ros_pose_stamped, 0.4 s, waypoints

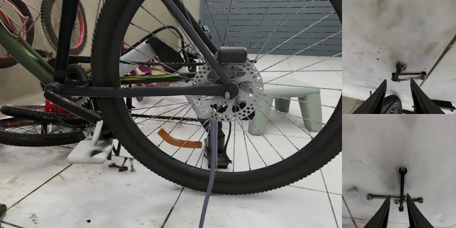R 65 -626 26, 0 2 -100, -100 5 0, 31. L 353 399 46, -20 21 -96, -31 -94 -14, 46. Camera 118 1237 470, 4 -95 -32, -100 -5 0
right_pose: {position: {x: 0.0652, y: -0.6264, z: 0.0257}, orientation: {x: -0.688, y: 0.725, z: 0.007, w: 0.008}}
right_gripper: {position: 0.0306}
left_pose: {position: {x: 0.3528, y: 0.3994, z: 0.0464}, orientation: {x: -0.979, y: 0.146, z: 0.115, w: 0.090}}
left_gripper: {position: 0.0460}

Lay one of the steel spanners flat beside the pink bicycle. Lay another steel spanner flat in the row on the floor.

right_pose: {position: {x: 0.0595, y: -0.6263, z: 0.0118}, orientation: {x: -0.691, y: 0.723, z: 0.008, w: 0.009}}
right_gripper: {position: 0.0296}
left_pose: {position: {x: 0.3604, y: 0.3980, z: 0.0315}, orientation: {x: -0.947, y: 0.292, z: 0.128, w: 0.041}}
left_gripper: {position: 0.0515}
